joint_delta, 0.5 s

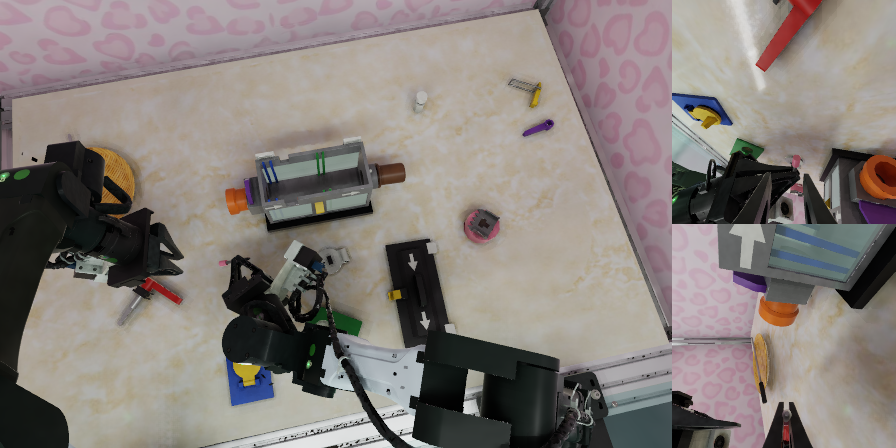R joints 66 125 66 32 42 98, 318 128 75, 88 33 -35, -26 -29 -92, 4. L joints -2 114 91 -78 25 -88, 329 219 109, -21 -40 -89, 98 -7 -19, 23. Camera 156 3 767, 27 -6 -96, -21 -98 0

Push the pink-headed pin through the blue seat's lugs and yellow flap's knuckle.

R520557541591504505496 L500500500500500500501
